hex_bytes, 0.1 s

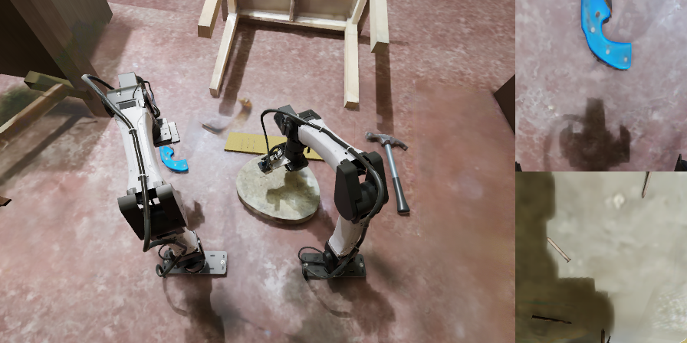R 129 811 463, -1 100 2, -39 -3 92, 1. L -278 672 453, -9 97 21, 94 1 33, 90. Camera 915, 2 88 48, 100 -2 0

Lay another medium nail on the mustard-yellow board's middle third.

7FE8768057FE7FF8F5FFF80080080080080080000B
